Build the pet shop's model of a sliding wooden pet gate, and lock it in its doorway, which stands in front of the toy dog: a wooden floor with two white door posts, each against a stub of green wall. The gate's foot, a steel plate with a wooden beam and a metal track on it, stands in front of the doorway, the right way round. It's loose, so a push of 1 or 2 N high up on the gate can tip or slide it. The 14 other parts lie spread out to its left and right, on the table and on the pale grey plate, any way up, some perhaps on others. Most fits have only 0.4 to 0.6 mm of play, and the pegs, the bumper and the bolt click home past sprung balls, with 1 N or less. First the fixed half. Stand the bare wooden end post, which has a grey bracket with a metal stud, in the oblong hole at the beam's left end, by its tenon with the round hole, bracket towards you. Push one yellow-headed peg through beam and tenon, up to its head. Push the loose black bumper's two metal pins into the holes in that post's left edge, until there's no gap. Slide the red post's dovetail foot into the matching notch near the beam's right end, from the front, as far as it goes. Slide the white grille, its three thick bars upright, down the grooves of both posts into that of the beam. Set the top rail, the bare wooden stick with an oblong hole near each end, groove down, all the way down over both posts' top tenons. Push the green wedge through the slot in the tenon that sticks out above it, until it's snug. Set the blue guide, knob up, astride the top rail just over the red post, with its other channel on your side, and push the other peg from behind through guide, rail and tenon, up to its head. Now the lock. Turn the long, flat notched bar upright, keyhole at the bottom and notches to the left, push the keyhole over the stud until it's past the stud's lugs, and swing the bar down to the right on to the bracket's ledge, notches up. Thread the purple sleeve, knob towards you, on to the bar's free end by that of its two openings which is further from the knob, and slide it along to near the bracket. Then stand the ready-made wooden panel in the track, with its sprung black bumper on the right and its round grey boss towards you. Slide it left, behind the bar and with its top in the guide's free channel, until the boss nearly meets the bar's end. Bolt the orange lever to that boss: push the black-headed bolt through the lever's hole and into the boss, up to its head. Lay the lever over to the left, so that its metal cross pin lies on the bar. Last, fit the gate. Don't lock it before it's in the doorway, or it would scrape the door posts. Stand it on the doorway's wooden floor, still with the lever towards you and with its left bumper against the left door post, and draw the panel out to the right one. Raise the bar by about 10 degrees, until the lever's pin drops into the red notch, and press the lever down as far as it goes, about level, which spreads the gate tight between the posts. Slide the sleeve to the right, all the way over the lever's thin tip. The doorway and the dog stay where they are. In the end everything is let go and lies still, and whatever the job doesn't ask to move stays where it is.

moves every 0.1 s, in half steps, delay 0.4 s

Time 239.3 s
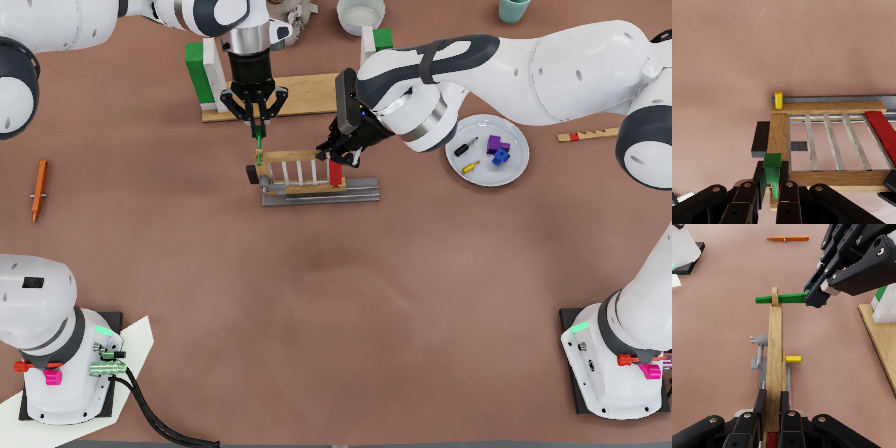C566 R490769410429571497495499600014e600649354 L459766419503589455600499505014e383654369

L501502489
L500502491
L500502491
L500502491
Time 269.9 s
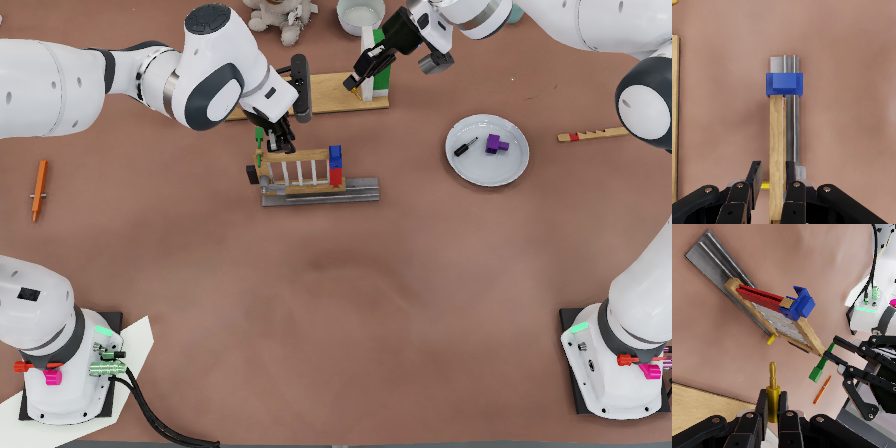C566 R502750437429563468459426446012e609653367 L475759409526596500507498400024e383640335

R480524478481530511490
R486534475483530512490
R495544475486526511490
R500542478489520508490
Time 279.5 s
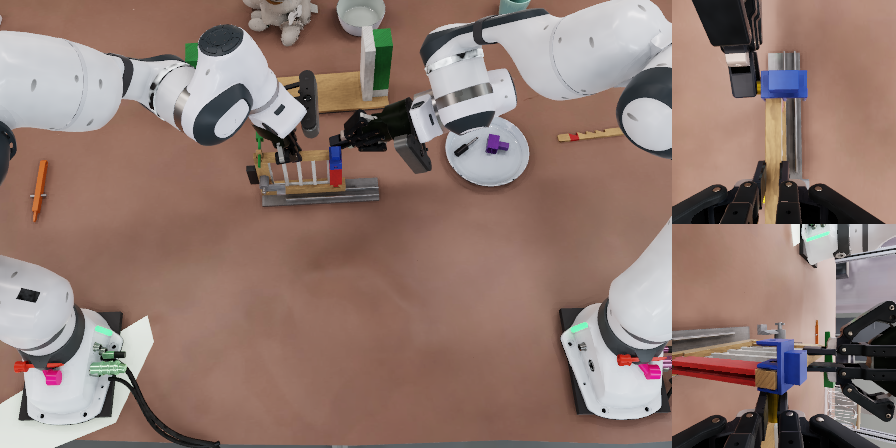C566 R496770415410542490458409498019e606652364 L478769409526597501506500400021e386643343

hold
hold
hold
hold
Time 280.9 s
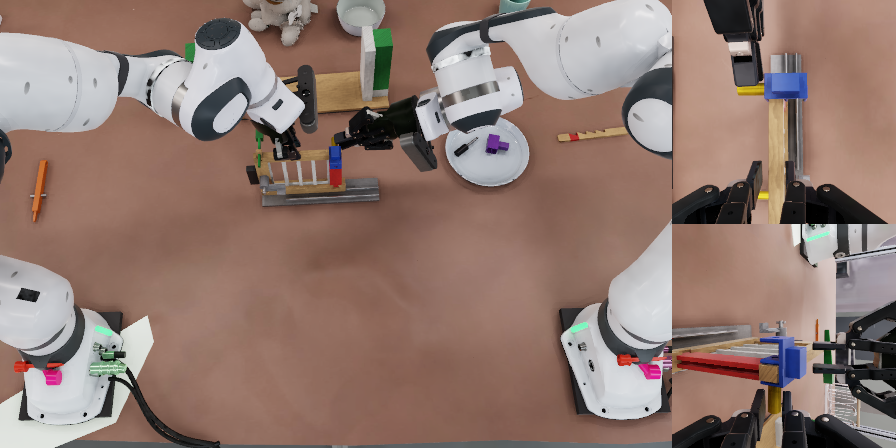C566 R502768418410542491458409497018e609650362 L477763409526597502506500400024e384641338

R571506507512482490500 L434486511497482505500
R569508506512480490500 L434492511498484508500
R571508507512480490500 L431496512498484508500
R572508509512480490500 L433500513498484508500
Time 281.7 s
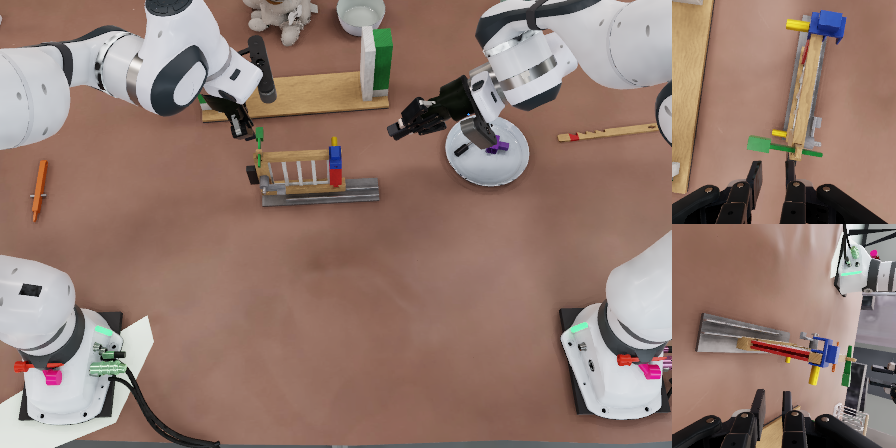C566 R530768422418554480451417475018e617645357 L452754415517598502527498404024e379639324

R570508508512480490500 L433508513496484507500
R569508510513482488500 L434510511498484508500
R569508510514482489500 L434512511498484508500
R570506508513480491500 L436512512499484506500
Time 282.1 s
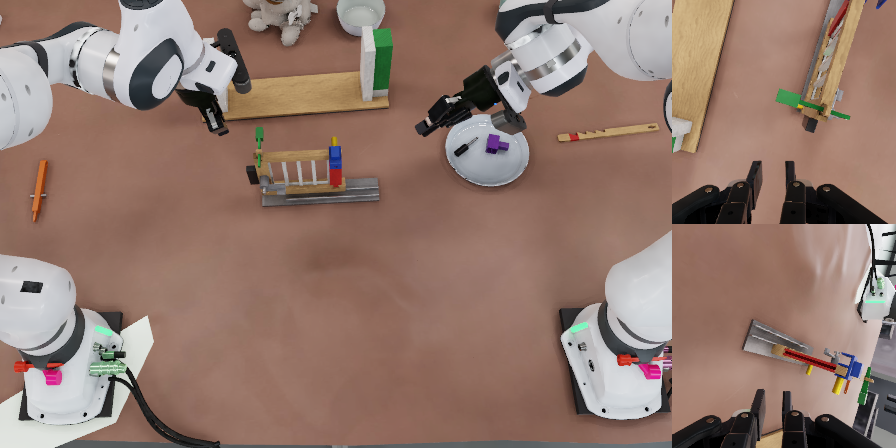C566 R544770424426562474449423461018e620645357 L439755417512599502538497408024e377639321

R572506509512480490500 L433514513499482506500
R573508510510480489500 L436520512498484508500
R569508510512482490500 L440526512498486508500
R567508509512482490500 L442532513499486506500
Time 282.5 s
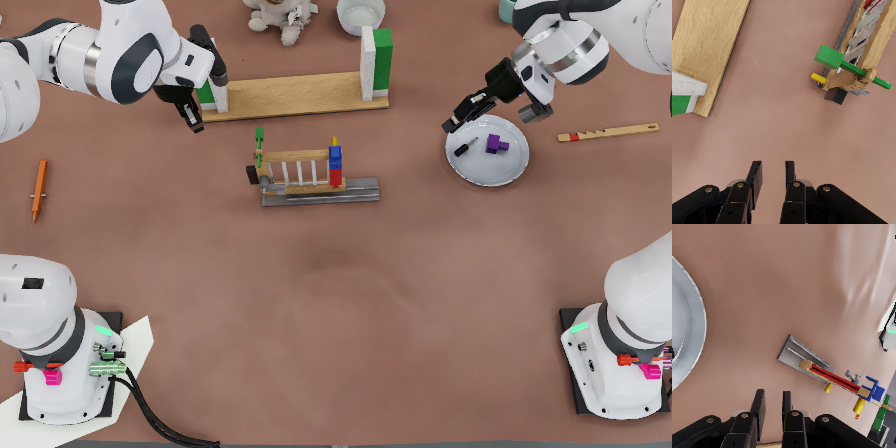C566 R559772427435570472450432446018e623645357 L426758420507600501549498413024e377638321

R571508511513480488500 L444536514499484506500
R572508509513480488500 L467522508500490504500
R569508510512482490500 L491506504
R572508509512482490500 L503496499
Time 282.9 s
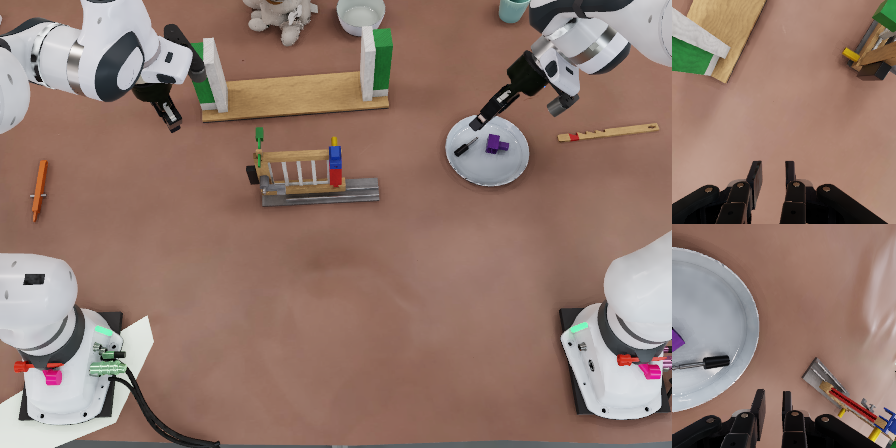C566 R573774430444577470454441434018e625644357 L413763423502600500559499419024e376638323

R571508511513480488500
R569508510514480489500
R569508510513482491500
R572508509512482490500
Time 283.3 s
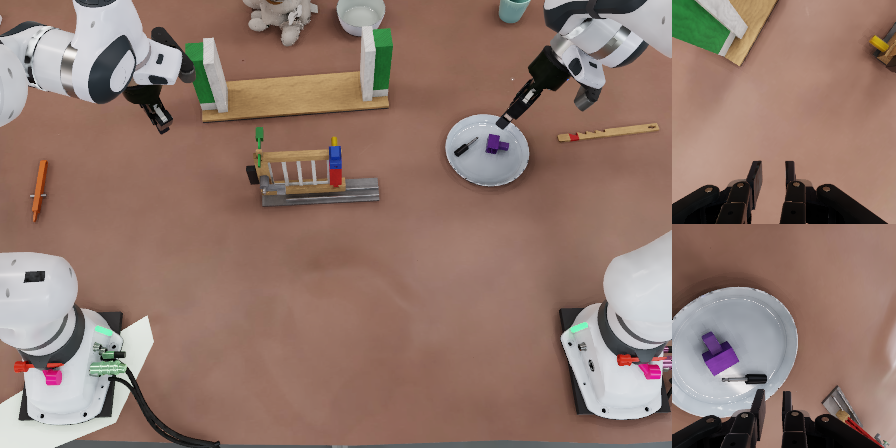C566 R586776432453583470459450424018e627644357 L409766424501600500562500421024e376638326

R572508509512482490500
R569508510513482488500
R569510510513482488500
R570510508513480488500
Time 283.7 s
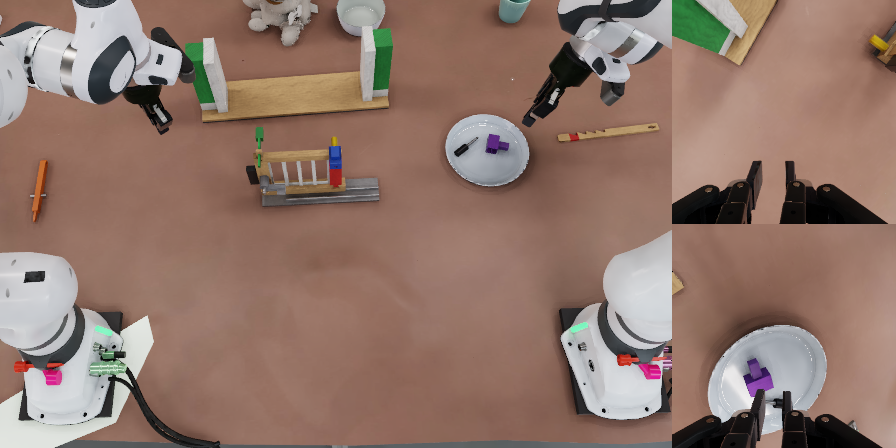C566 R603779435464590473468461413018e629644357 L409765424500600500562500422024e376638325

R569508510513480491500
R572508509513482491500
R572508509513482488500
R569510510513482488500
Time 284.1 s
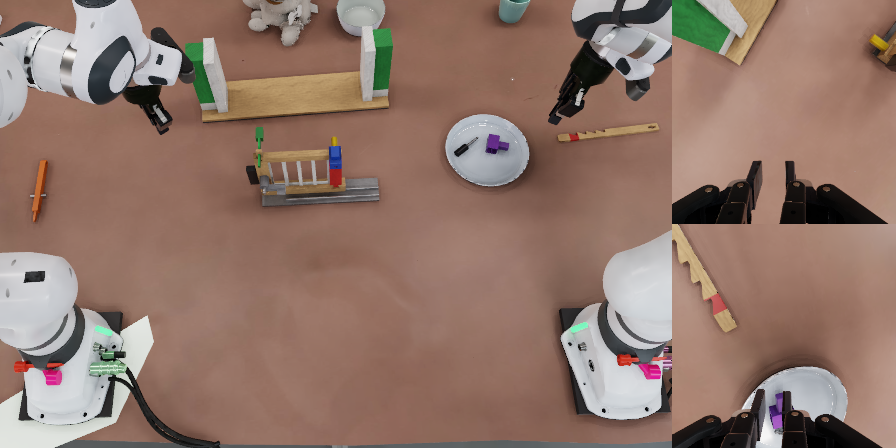C566 R617781438475594478478472407018e630644357 L409765424500600500562500422024e376638325

R566510511513482488500
R569510510513482491500
R572510509512482490500
R564510510512482490500
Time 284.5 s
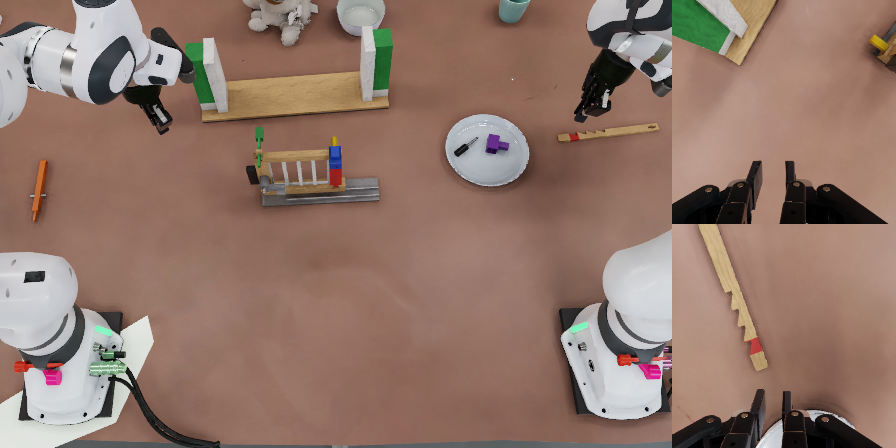C566 R632783441485598484489483402018e632644357 L409765424500600500562500422024e376638325

R554510509509484491500
R539508506508488493500
R524504501504494497500
R520502501504496497500
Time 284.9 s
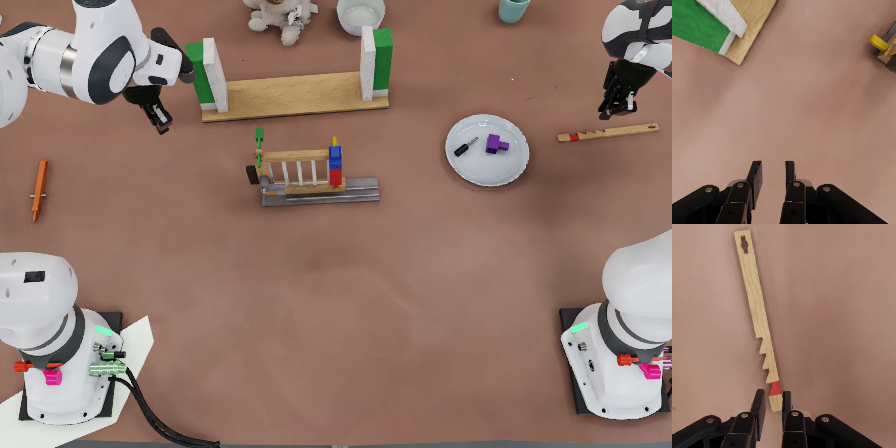C566 R646784444493599492501492400018e634644357 L409765424500600500562500422024e376638325

R519502503504494497500
R523504503504494496500
R520504501504496497500
R515504501504496497500
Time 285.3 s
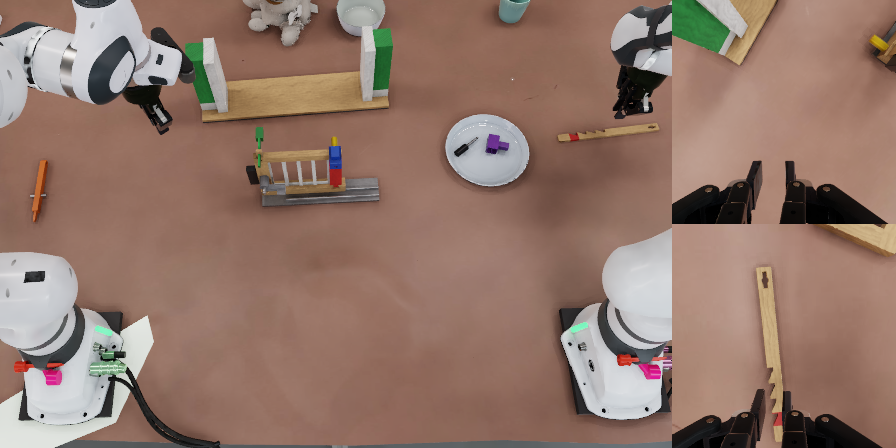C566 R652785445497600496507496400018e635644358 L409765424500600500562500422024e376638325

R513502500503496499500
R513504500503496499500
R515502501504496497500
R508502502
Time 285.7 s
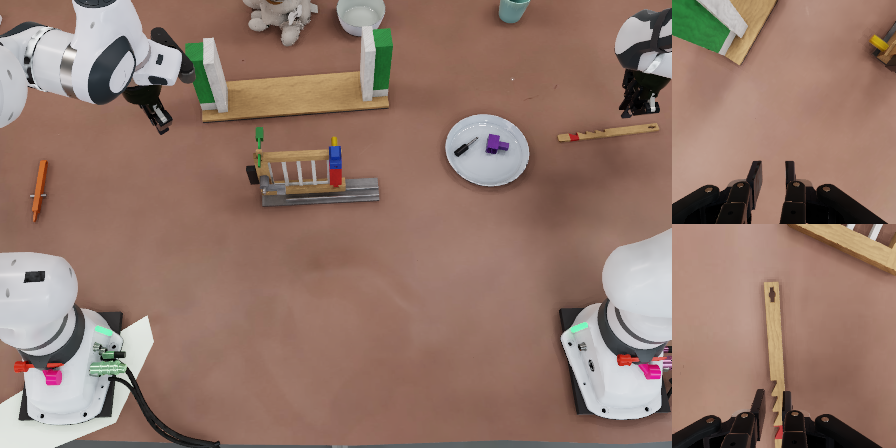C566 R656786446499600499510499401018e635644358 L409765424500600500562500422024e376638325

hold
hold
hold
hold
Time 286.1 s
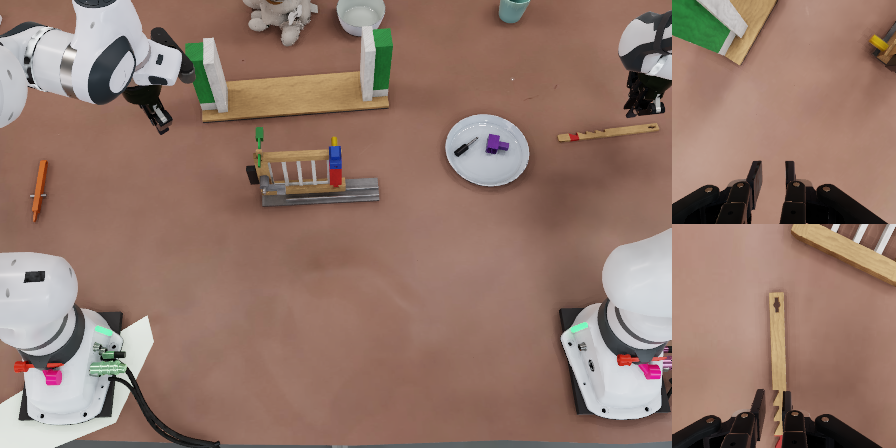C566 R659786446500600501513501401018e636645358 L409765424500600500562500422024e376638325

R499524497497500501515
R500548496497498501515
R500562500500498500513
R500554504
R499530502
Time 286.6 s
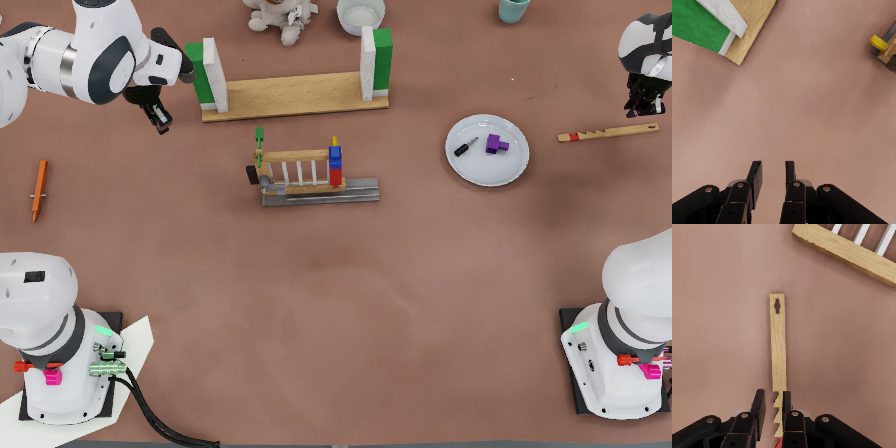C566 R659787446500600500513500401020e636646360 L409765424500600500562500422024e376638325

R500524500
R499522502
R499526502
R499520502
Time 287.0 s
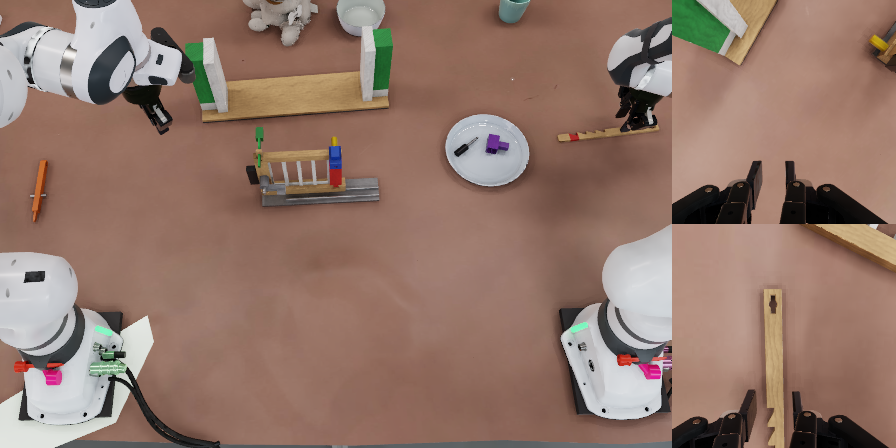C566 R659798446501600500514500401034e636649366 L409765424500600500562500422024e376638325

R502514501
R499512502
R499516502
R499514502
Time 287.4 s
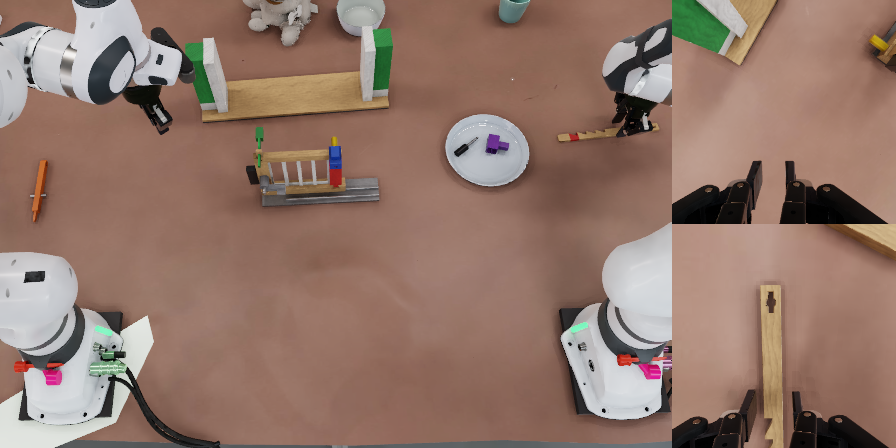C566 R659803445501600500514500401034e637651370 L409765424500600500562500422024e376638325

R502510501
R501506503
R499504502
hold
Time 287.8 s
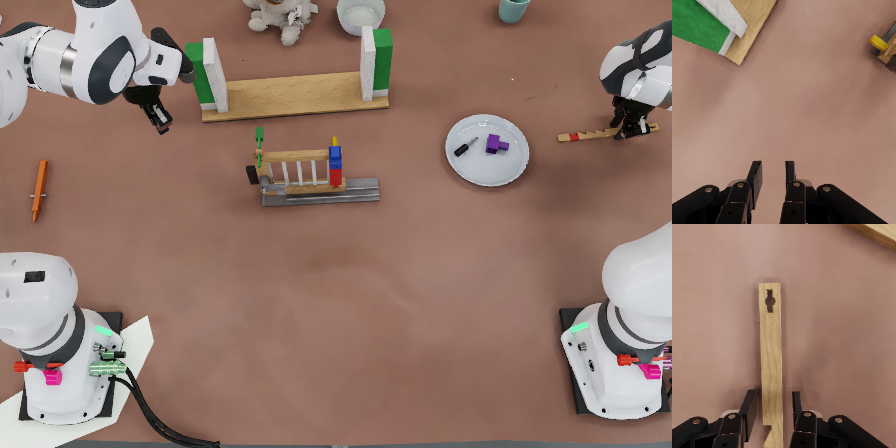C566 R658806445501600500514500401034e637652371 L409765424500600500562500422024e376638325

hold
hold
R500500500499500502467
R500500500499500502467
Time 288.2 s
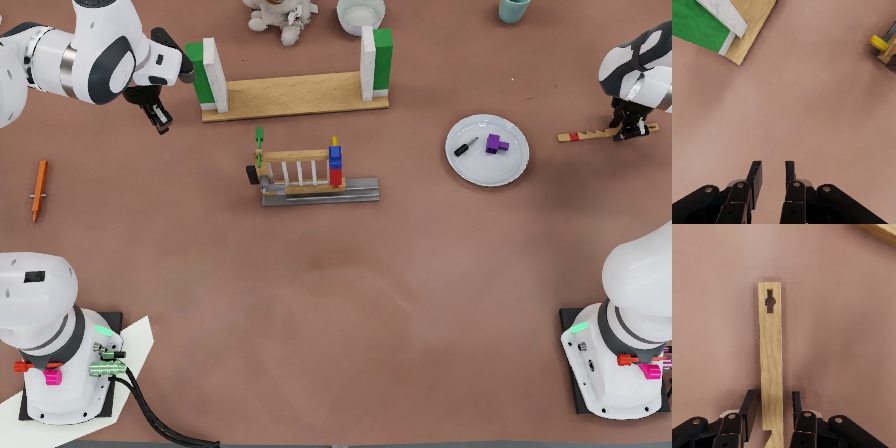C566 R659806446501600500514500401034e637653372 L409765424500600500562500422024e376638325

R500500500500500500469
R500500500500500500479
R498500499500500500483
R498500499500500500483
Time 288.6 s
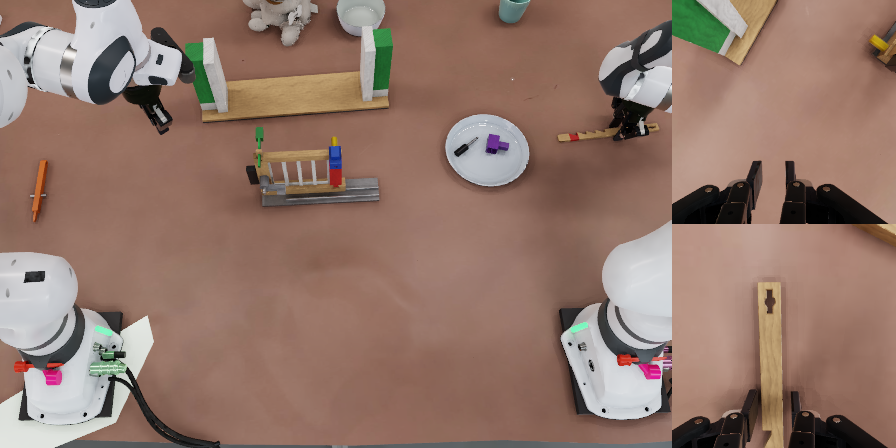C566 R659806446500600500514500401022e637653372 L409765424500600500562500422024e376638325

R498500499500500500483
hold
hold
hold
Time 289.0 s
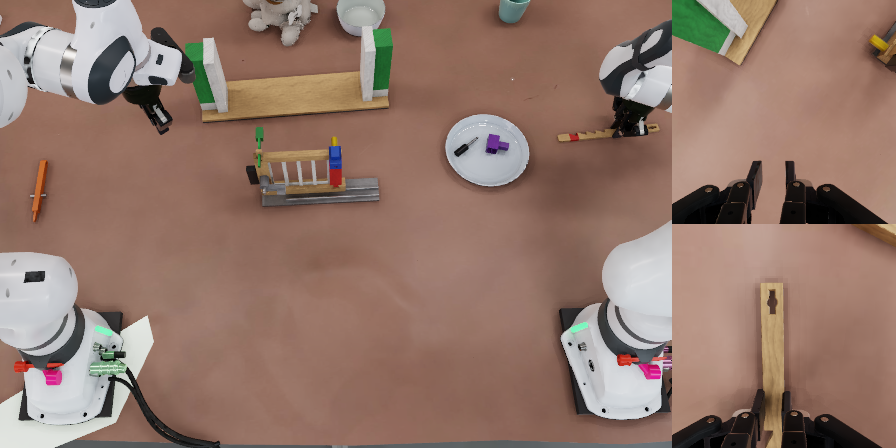C566 R658806446500600500514500401017e637652371 L409765424500600500562500422024e376639323

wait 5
R501486498 L525492490508508497500
R501472498 L551482479516514495500
R500444500 L565476465521516495500
R500430500498500499490 L559478467521516497500
R484430492490502502490 L557480475520516497500
R470438485484504501490 L558482473520516497500
R453456483479506503490 L557478471520516497500
R446468479477508502490 L557478471521516497500
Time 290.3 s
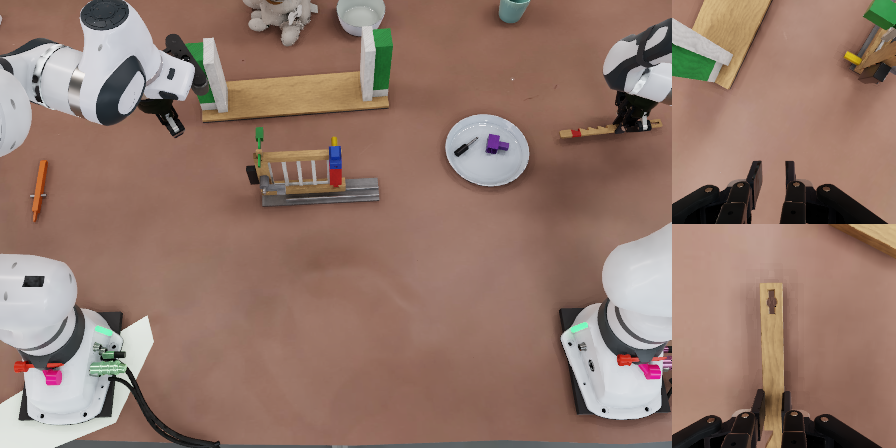C566 R658797446500600500514500401017e636649367 L420761419504599513553509415024e376639314

R442476477476508503490 L559480472520516497500
R443474480476508503490 L558480473520514497500
R441472479476510503490 L560480474520514497500
R440472481476510503490 L561478473520516497500
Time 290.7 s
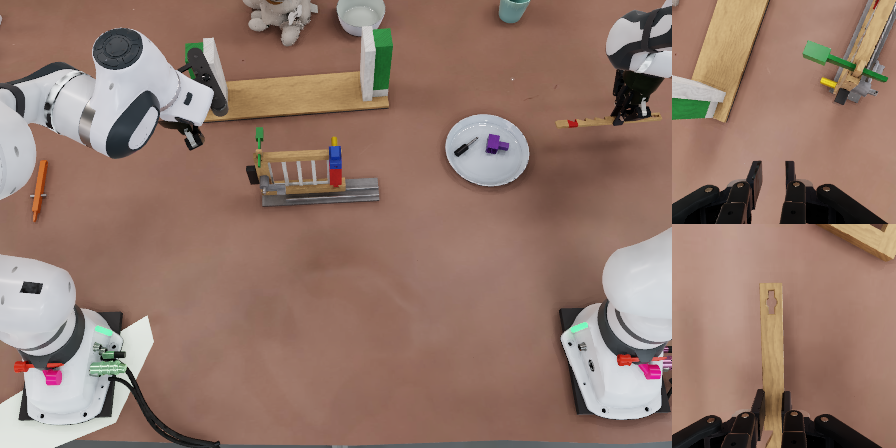C566 R648788441497599486509486401017e634646360 L433756413509596527542521412024e375640304

R440474481476508503490 L559480472520516497500
R442474482475508505490 L556480473520516497500
R442474482476508503490 L558480473521516497500
R440474481476508503490 L558478473521514497500
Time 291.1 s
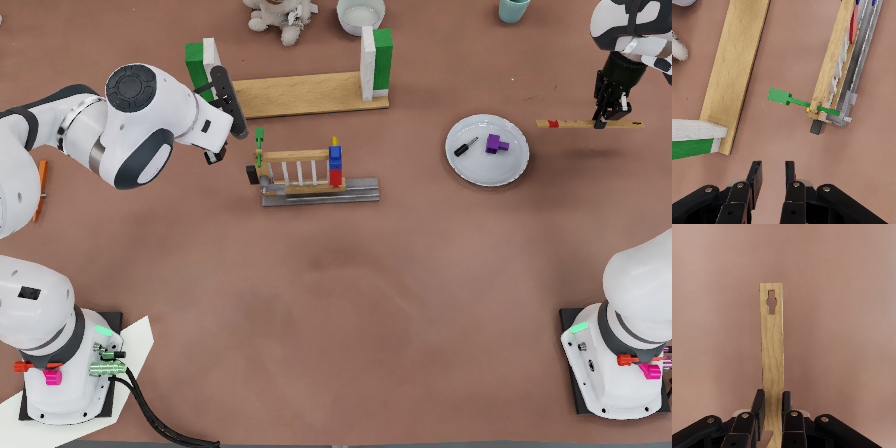C566 R635783435493595469504469405018e631646361 L446751408516591539532533411024e374642296

R438474480476508503490 L558480473520514497500
R440472481475510505490 L558480473520514497500
R444474483476510503490 L559480476521516497500
R440474481476508503490 L559480476521516497500
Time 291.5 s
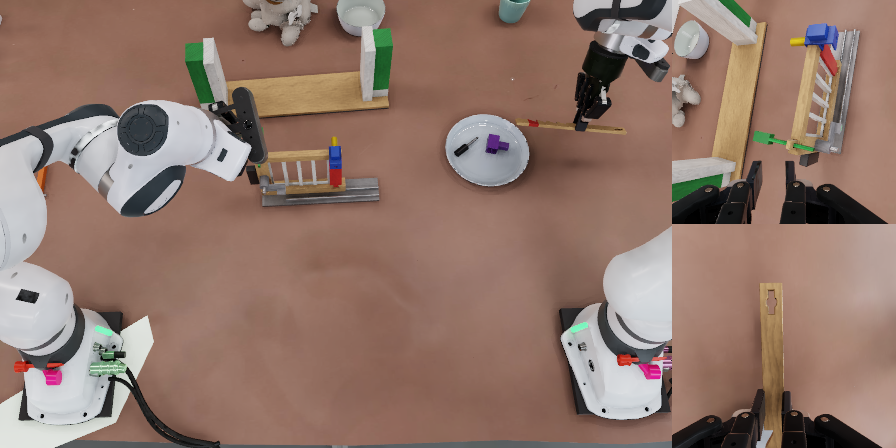C566 R622778430489588453499453412018e629648364 L458746402524583550522545414024e373644291

R438472480476508503490 L560478474520514497500
R438472480475510505490 L562478475520514497500
R441472484475510505490 L562478475521516497500
R439474483476508503490 L562480475521516497500
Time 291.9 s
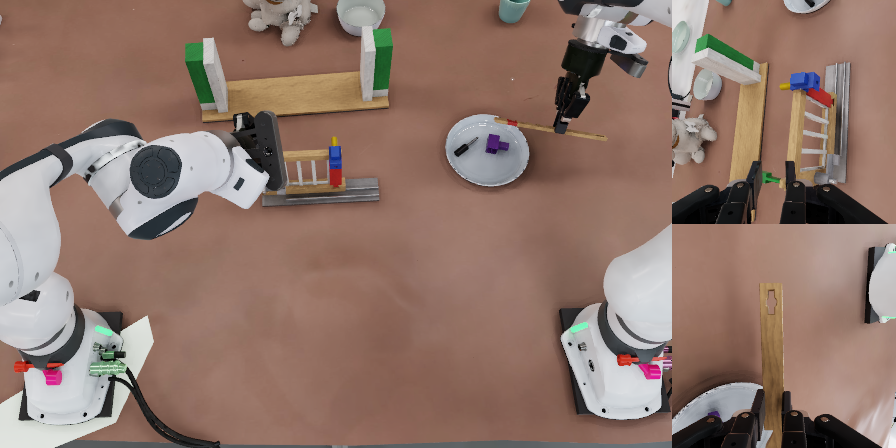C566 R610773425483577439495438422017e627650369 L470742396533574558513558419024e376647286

R439474483476508503490 L562480475520516497500
R438472480476508503490 L563480473520514497500
R442472482475508505490 L563480473520516497500
R441474484476508503490 L562480475520516497500
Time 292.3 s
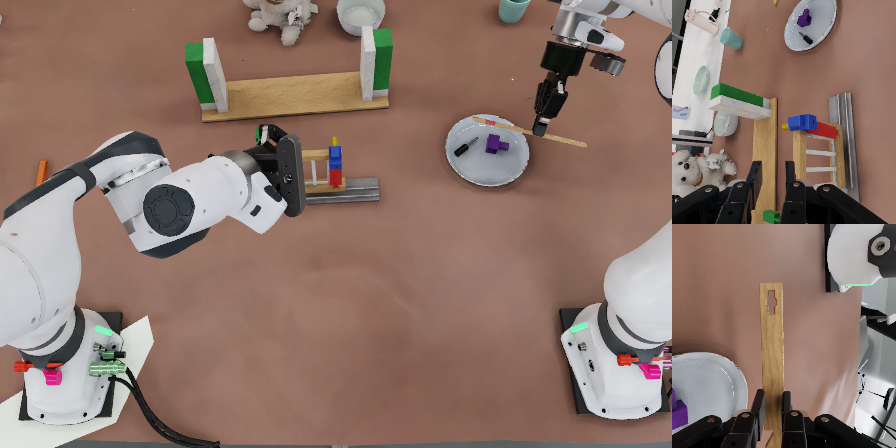C566 R597768420476564427493424435017e625653373 L483737390542564564505569428024e381651280

R439474483476508503490 L562478475521516495500
R437472482476508503490 L564480476520514497500
R437472482476510503490 L564482472520514497500
R439474483476510503490 L565480473520516497500
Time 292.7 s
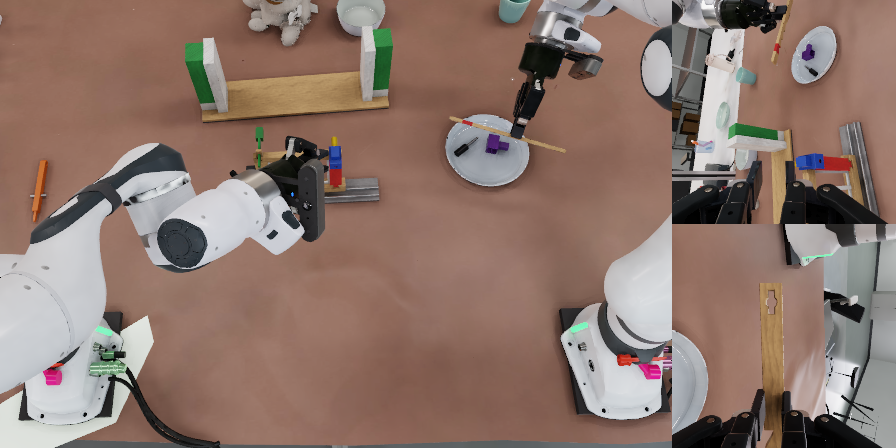C566 R584763415470550418492414450017e623657377 L496732384552553567499579438024e387657274

R440474481476508503490 L538490488513510497500
R439472483477508506490 L512502499
R437472482477508506490
R439474483476510503490
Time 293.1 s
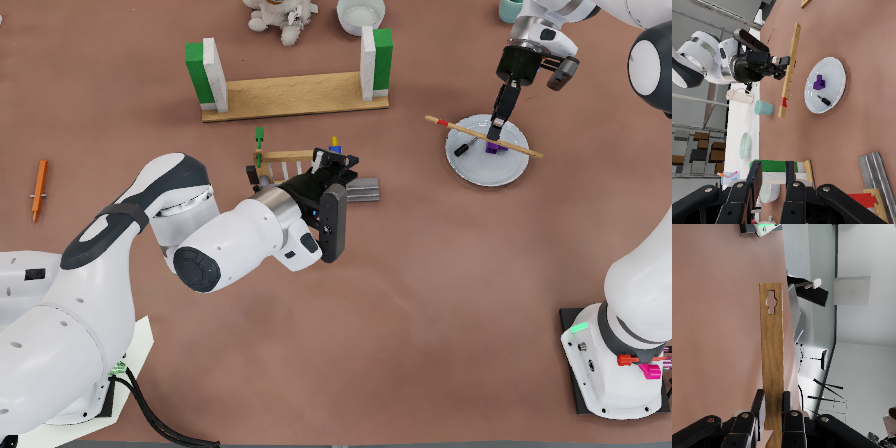C566 R570757410463534413491406467017e621660381 L508727378561542568495587451024e393663269

R440474481476510503490
R438474480476510503490
R440474481476508503490
R439474483476508503490
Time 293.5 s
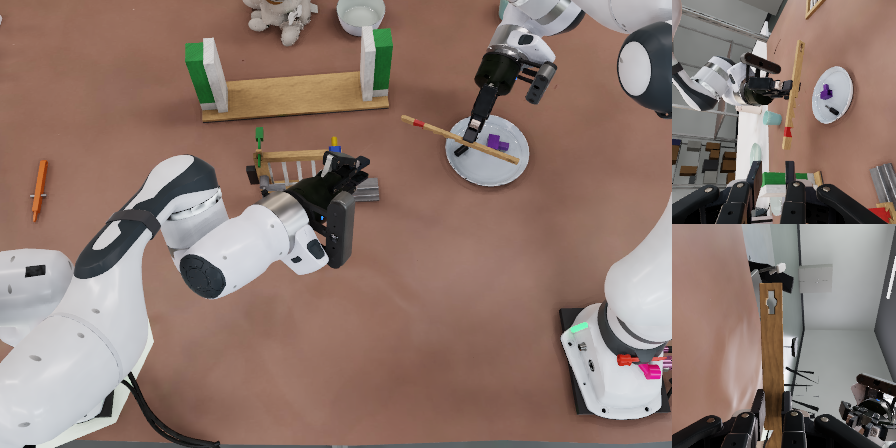C566 R558752405457517411492401485017e619663383 L510726379562540568495588453024e396666268

R439474483475508505490
R438472480477510506490
R438474480478510504490
R437474482476510503490
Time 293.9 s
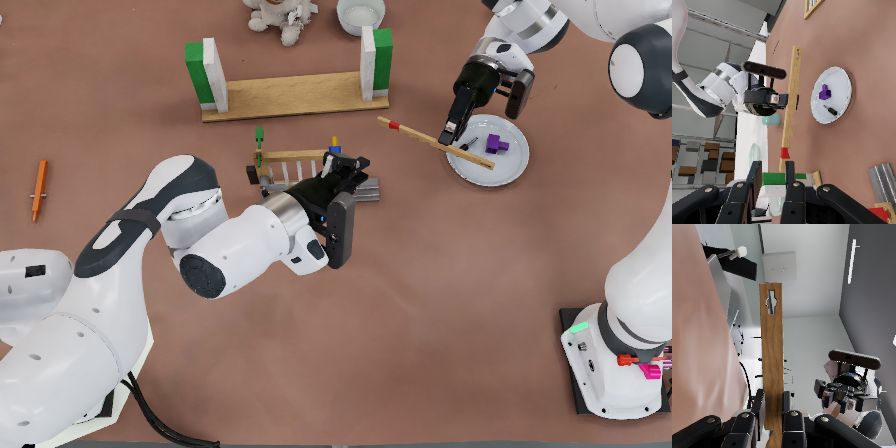C566 R545747400452500412494400504018e616665384 L510727378562540568494588453024e396665268

R437474482476508503490
R439476483475510505490
R466484492487506503490
R470486494490506502490
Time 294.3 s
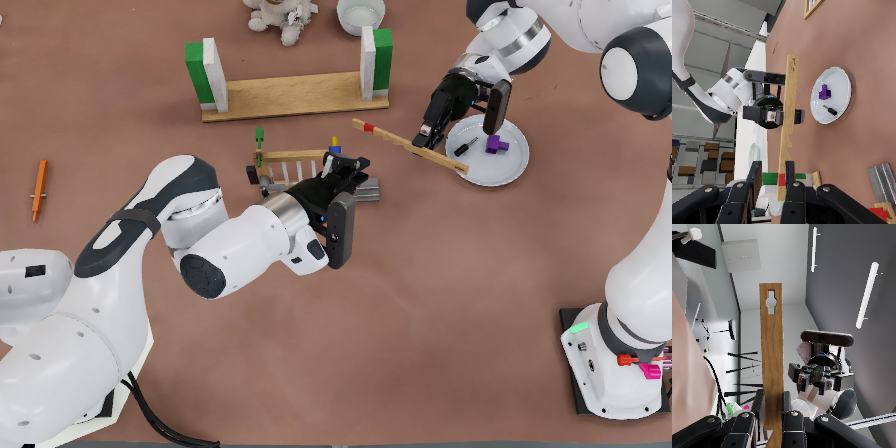C566 R532741395446483417498402521018e614667385 L510727378562540568494588453024e396665268

R467482494487504503490
R459480488485506504490
R477494493492504503490
R486492502495504502490
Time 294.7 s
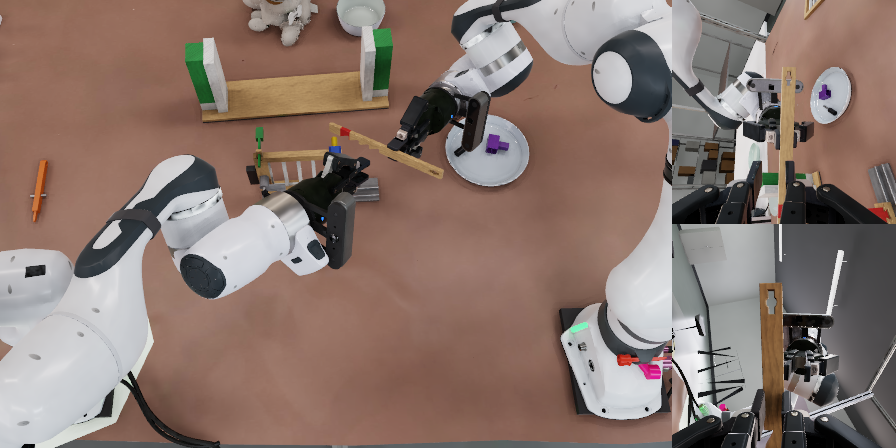C566 R523738393443472423501406533018e611668386 L510727378562540568494588453024e396665268

R486488502493502501490
R479488496492502503490
R484494496495502502490
R488496501495504502490
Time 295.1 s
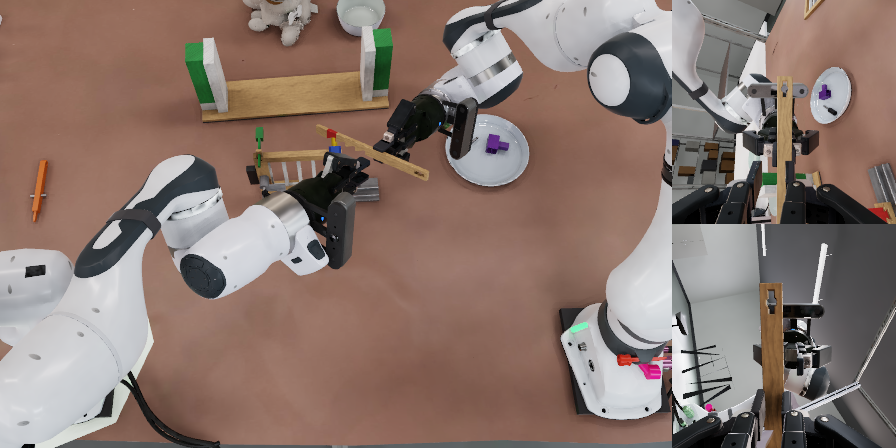C566 R517736390441465427504409541018e610668386 L510727378562540568494588453024e396665268

R488492501
R486492497495502502490
R485492499496502500490
R492496503
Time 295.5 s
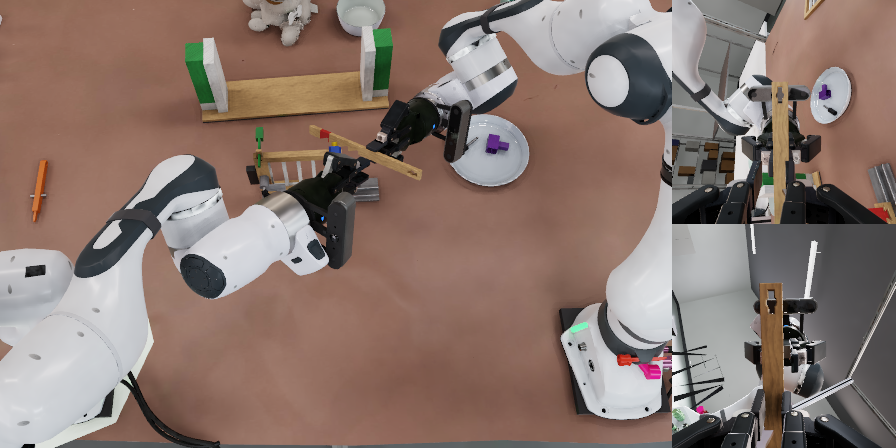C566 R513734389441461430505411545018e609669386 L510727378562540568494588453024e396665268

R500498504
R502498505
R503498504
hold
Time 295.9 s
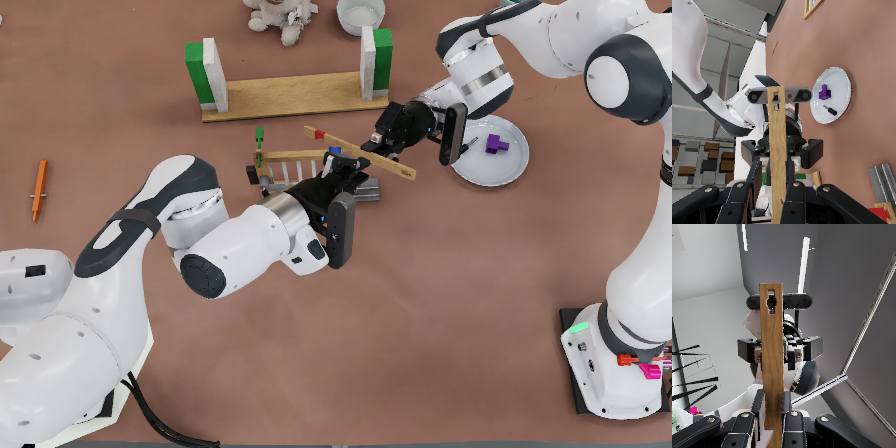C566 R511733388440459432506412548018e609669386 L510727378562540568494588453024e396665268

hold
hold
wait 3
L510508512498500499508
L519514521496498500508
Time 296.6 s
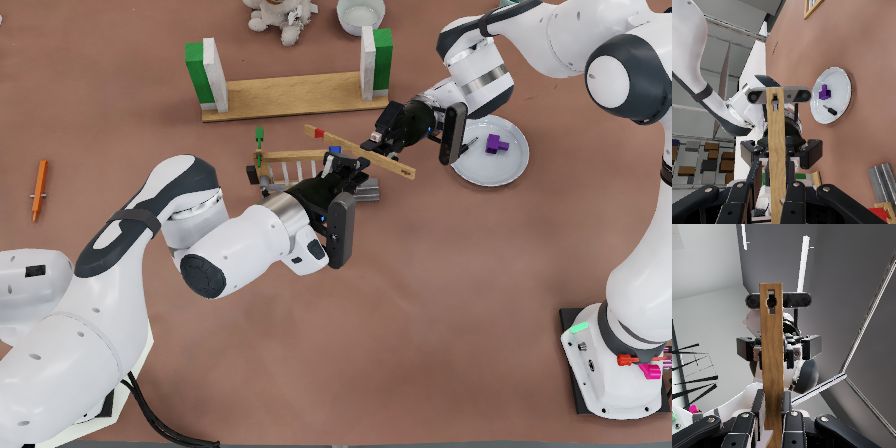C566 R511733389440459432506412548018e609669386 L510727378562540568494588453024e397665269

L522514527497500501506
L520508519
L512508511
L509508509
L509506509
L509506509
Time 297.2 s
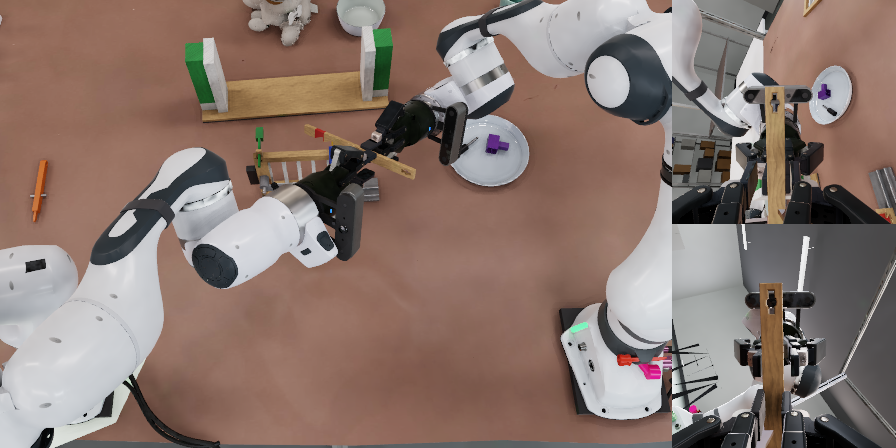C566 R511733389440459432506412548018e609669386 L513729383561542567494587451032e402665272

L509506509
L511506510
L505504507
hold
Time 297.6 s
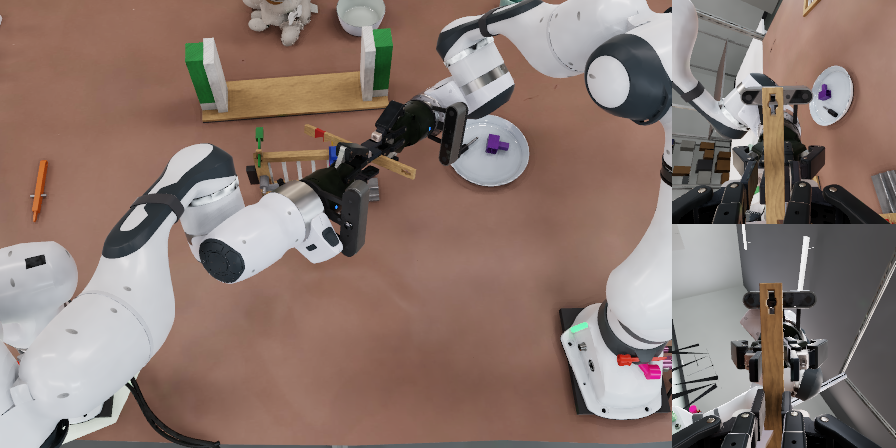C566 R511733389440459432506412548018e609669386 L515731384561542567494587451031e405665274

hold
hold
hold
L498500499500498500469
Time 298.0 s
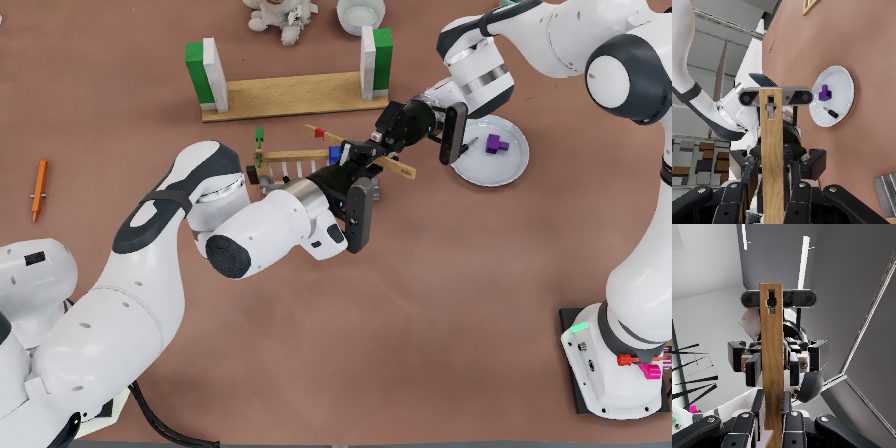C566 R511733389440459432506412548018e609669386 L517732386561542567494587451031e407666275

L500498500500498500469
L500498500500500500471
L500500500500500500481
L500500500500500500482
L500500500500500500482
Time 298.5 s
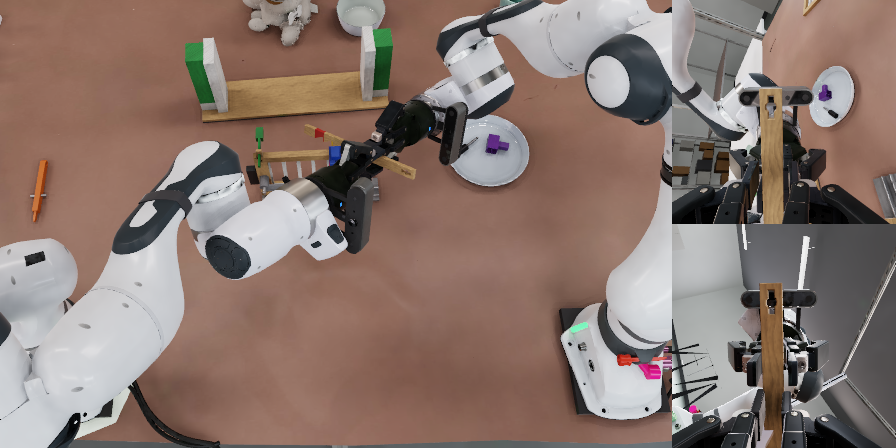C566 R511733389440459432506412548018e609669386 L516732386561542567494587451019e407666275

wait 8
R498500499500500500514
R498500499500500500510
R500500500500500500510
hold
hold
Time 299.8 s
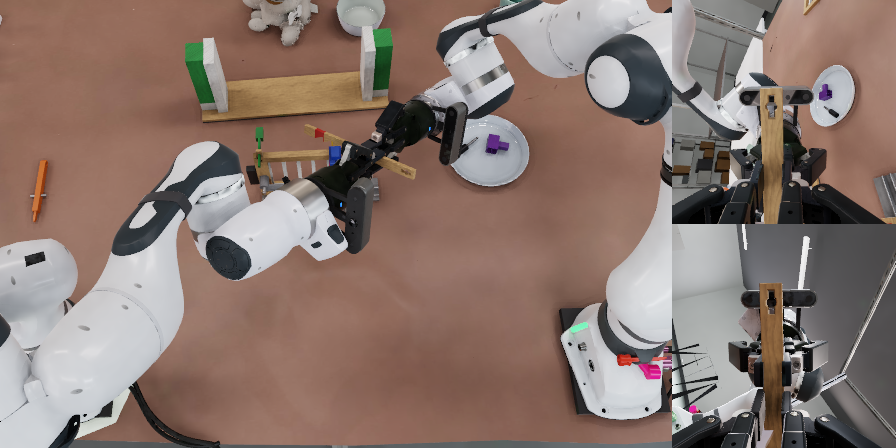C566 R511733389440459432506412548017e609669386 L516732386561542567494587451018e407666274

hold
hold
hold
hold
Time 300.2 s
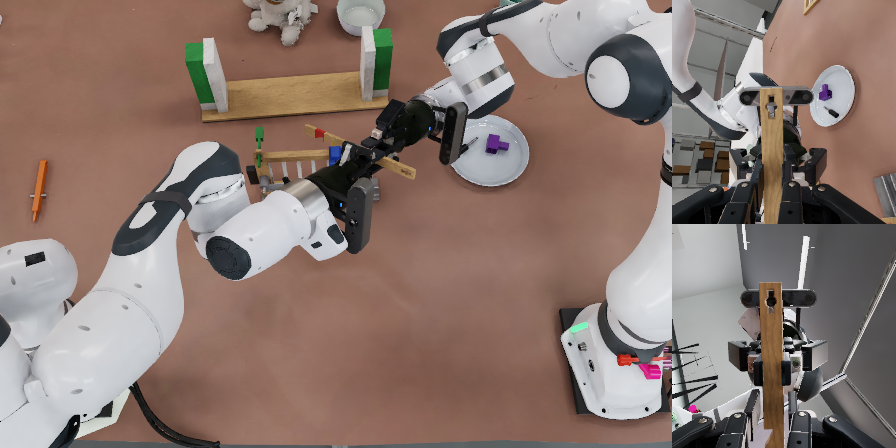C566 R511733389440459432506412548027e609670386 L516732386561542567494587451018e407666274

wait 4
R514510516
R528520532
R539524538509494505500
R537522528521488508500
R527516514529482508500 L483500503507498513490
R524514510531480509500 L466502505514496525490
R528516507531480509500 L457502505518494531490
R529518510531482509500 L458504503518496531490
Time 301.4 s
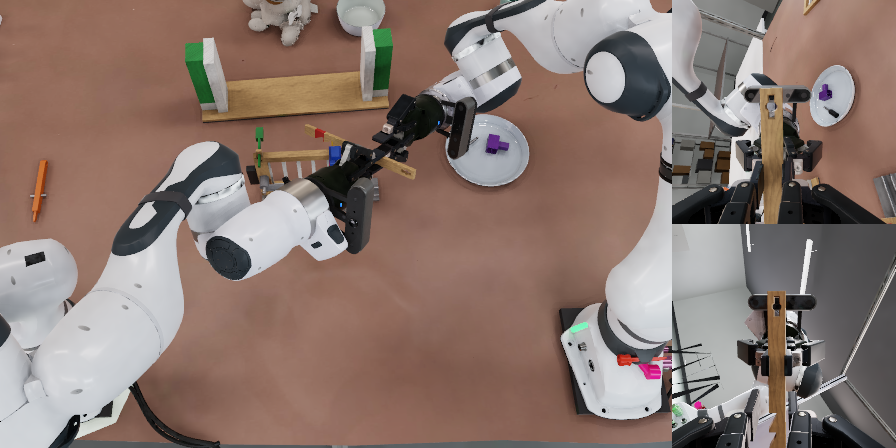C566 R518737395443462427507409542027e610673389 L516732386561542567494587451018e406666273

R527516509531482509500 L459510511518496531490
R527516509529482508500 L459512511519496530490
R527516509529482508500 L460516509519496530490
R527516509531482509500 L459518506519496530490
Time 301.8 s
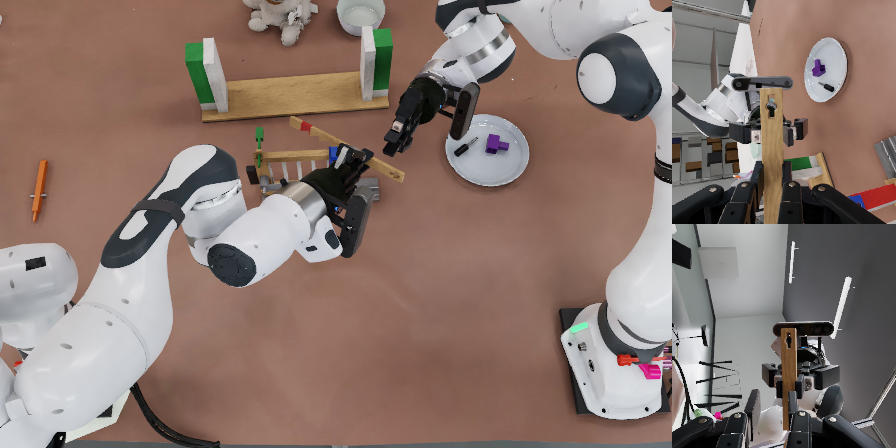C566 R523740396456478413508402521027e609675390 L509733387550546573477589461018e402668269

R529516510531482509500 L460520509517496529490
R527514509531482509500 L460518509519496530490
R528516507531482509500 L460520509519496530490
R527516509532482507500 L461522507519496530490
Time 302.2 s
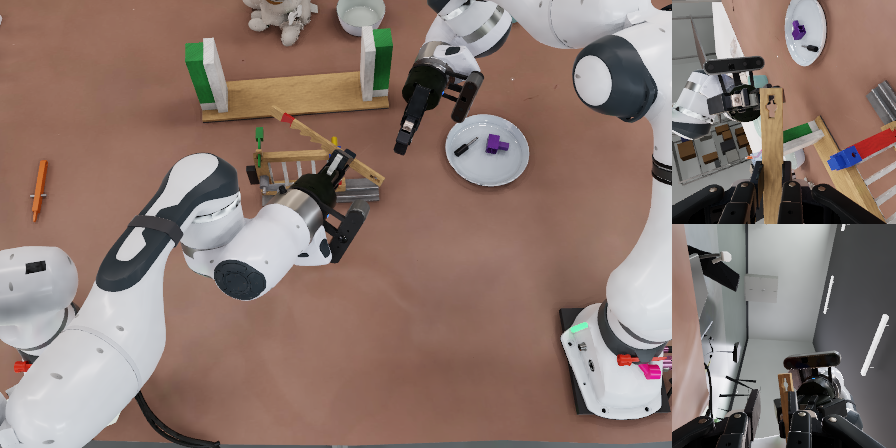C566 R529744398468496405513401500027e608675390 L501737388538546580457586471018e400672264

R527516509532482507500 L461524507518496531490
R527516509531482509500 L461524510519496530490
R527516509531482509500 L462522508519496530490
R527516509531482509500 L460524509519496530490
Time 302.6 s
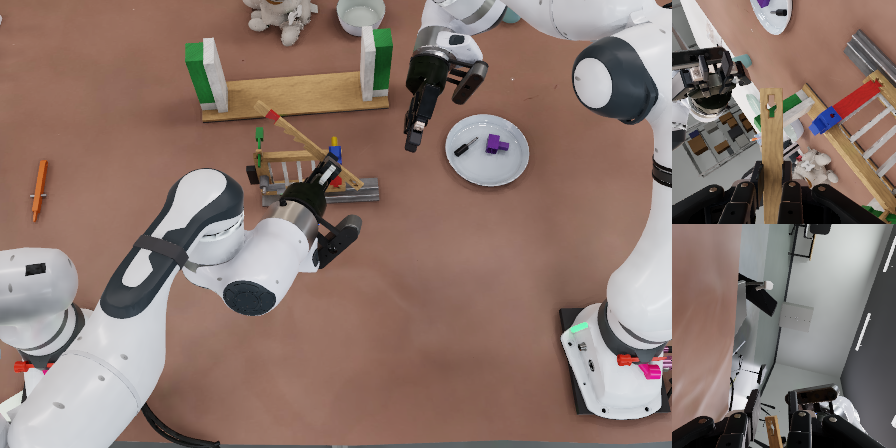C566 R535747400480517403521404479027e607672388 L493742390526543586439577480018e399678259

R528516507531482509500 L460526509519496530490
R529516505531482509500 L462526508519496530490
R528518507531484509500 L461526510519496530490
R528516507532484507500 L462526508519496530490
